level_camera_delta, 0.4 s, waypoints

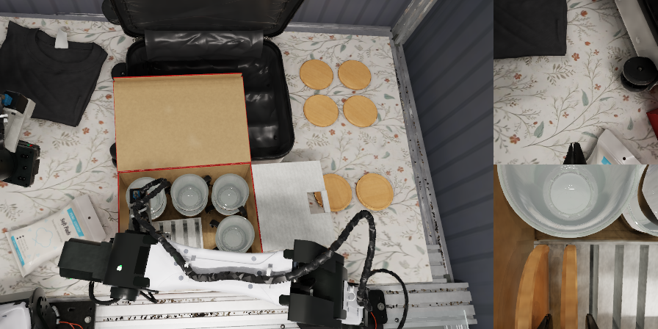R -98 777 125, -3 94 35, 99 -2 12, 25. L -311 704 278, 13 83 55, 98 -1 -22, 0. Camera 886, 11 93 36, 99 -12 0

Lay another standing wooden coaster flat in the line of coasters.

R501498500500500501500 L500500500500500500500
